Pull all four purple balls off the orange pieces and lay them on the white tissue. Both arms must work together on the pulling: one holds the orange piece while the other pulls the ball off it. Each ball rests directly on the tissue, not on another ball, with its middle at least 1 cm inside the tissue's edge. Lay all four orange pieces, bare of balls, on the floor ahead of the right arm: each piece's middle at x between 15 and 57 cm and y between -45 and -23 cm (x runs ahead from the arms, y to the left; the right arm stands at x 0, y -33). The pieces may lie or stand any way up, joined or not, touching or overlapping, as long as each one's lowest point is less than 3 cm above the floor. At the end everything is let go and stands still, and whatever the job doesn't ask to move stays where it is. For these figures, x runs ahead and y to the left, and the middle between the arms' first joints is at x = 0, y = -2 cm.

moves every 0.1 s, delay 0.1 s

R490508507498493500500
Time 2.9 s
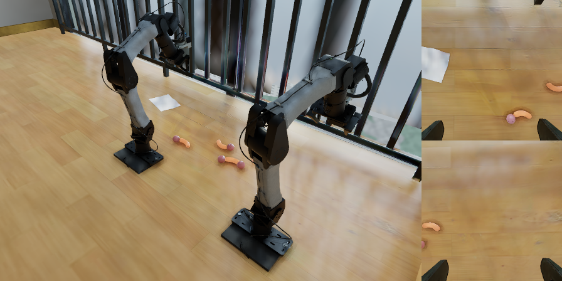C536 R598619436532588535573501432093 L467618554534587536574499433092

R480516513496486499500
R473521518494480498493
R471518518494478496493
R471516517495478495493
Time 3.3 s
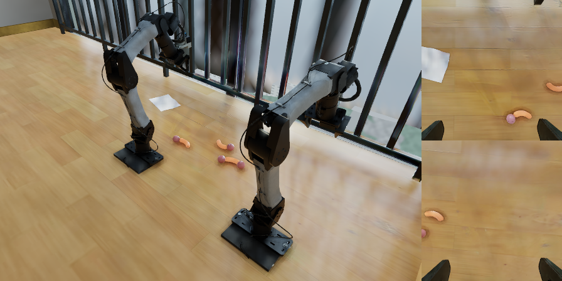C536 R590627442522591534584500446086 L467618554534587536574499433092

R472517516495478495500
R473517516495478495495
R473518516495478495500
R473518517495478495495
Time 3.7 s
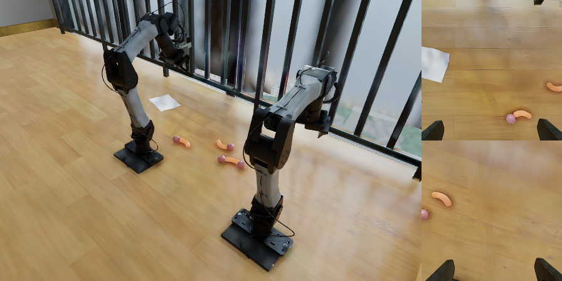C536 R580635449515593532595495468080 L467618554534587536574499433092

R473518517495478495500
R473518517495478495495
R473520517494478496500
R474523518494478497495
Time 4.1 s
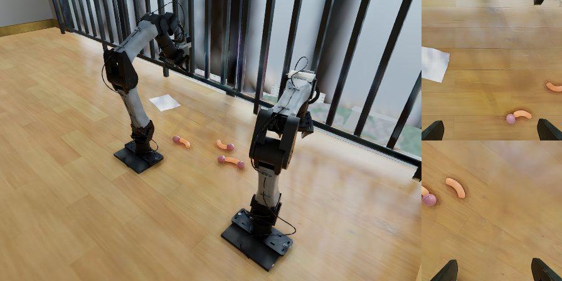C536 R570641454510595530599491493073 L467618554534587536574499433092

R474524519493478497500
R474524519493477497494
R473524519494477497500
R473524519494477497495
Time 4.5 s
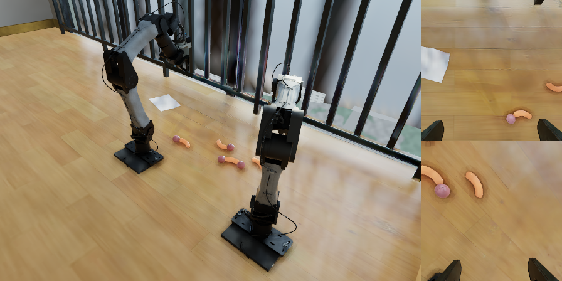C536 R561650461505597524598490517066 L467618554534587536574499433092

R473524518494477497500
R473524519493477497495
R473524518493477497500
R473524520494477497495
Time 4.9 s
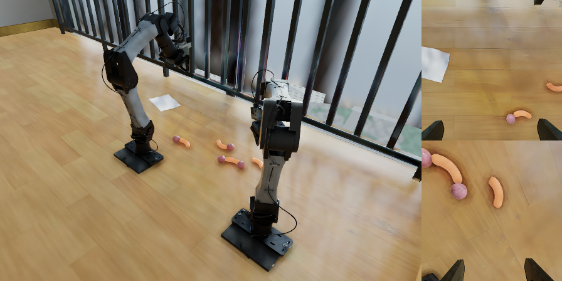C536 R551659466501599516591492541060 L467618554534587536574499433092

R473521522496476498500
R472519523496476498494
R472517525497476498500
R471514528498476498495
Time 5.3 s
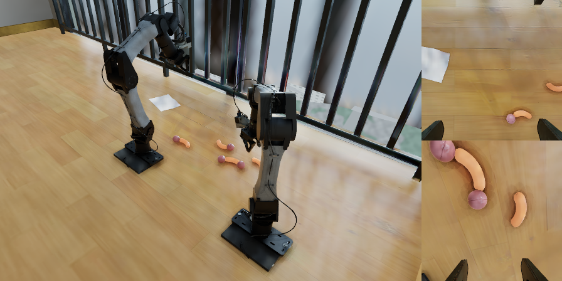C536 R542668471500600506578496563052 L467618554534587536574499433092

R473513527498477499500
R481507522500483499500
R484506519500485499500
R485503519501486500500
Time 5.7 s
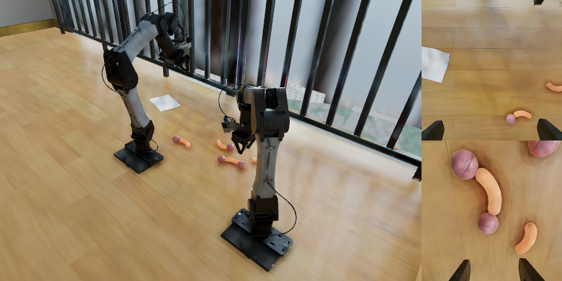C536 R535674476500600501565500576050 L467618554534587536574499433092

R484504518501487500500
R486504515501489500500
R488502514501490500500
R490501514501492500495
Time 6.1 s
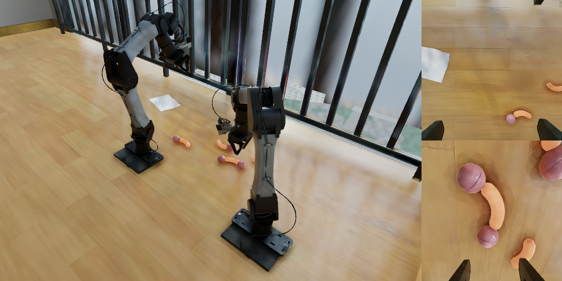C536 R531677480500600498556501583048 L467618554534587536574499433092

R491500513501492500495
R491500511501493500500
R490500511501493500500
R491500511501493500500
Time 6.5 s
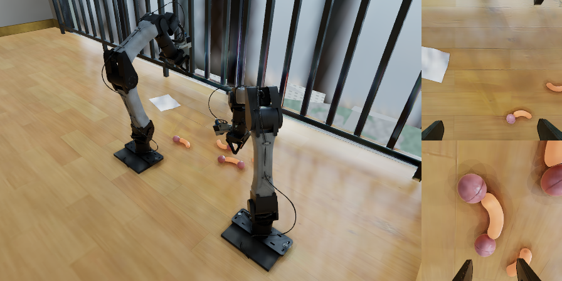C536 R529678481500600498552502586045 L467618554534587536574499433092

R493499509502495500500
R495498508502496500500
R496497507502497500500
R497497507
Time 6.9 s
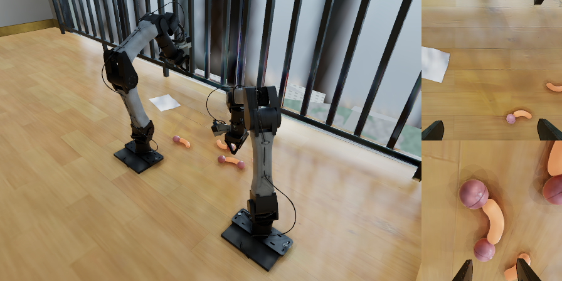C536 R528679482501600497549502587045 L467618554534587536574499433092

R497497507
R497496507
R497497505
R498498503
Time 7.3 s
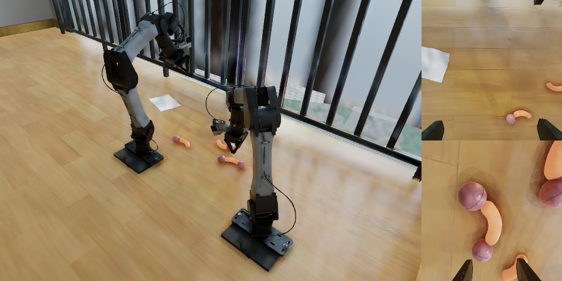C536 R528678483501600499548501588045 L467618554534587536574499433092

hold
hold
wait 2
R498515502500498500500 L504504498498501498500
R495530503500495500500 L509507496496502495500
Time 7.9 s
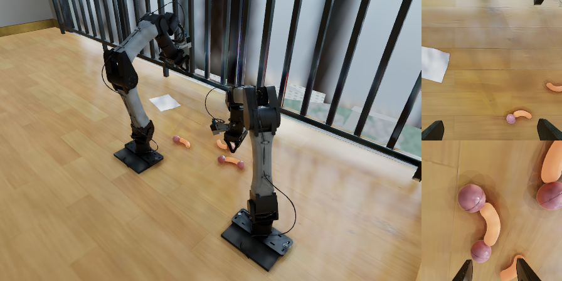C536 R527678484501600500547500588045 L467619554534587536574499433092

R495537499499494500500 L511509495496503494500
R499542490495495500500 L515509494495504491500
R501542489496497500500 L517509492495505489500
R502530489496499500500 L518507491495505488494
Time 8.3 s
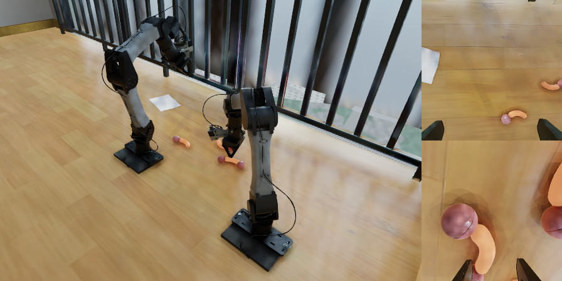C536 R526690487500600502542498591045 L471624553539587529572491431092

R502517487496500500500 L517505490495505489494
R501508491 L515504490495504489500
R501506492 L515503491496504489500
R501505492 L515503491496504489500
